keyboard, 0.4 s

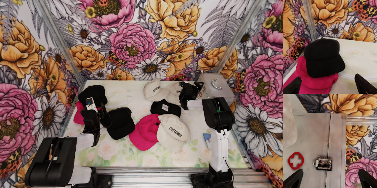R 426 662 612, 82 9 57, 7 -100 6, 93. L -295 648 445, -30 22 93, 95 2 31, 93. Camera 795, 0 76 64, 100 0 0

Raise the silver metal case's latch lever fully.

R> d10 r1 w4 q1
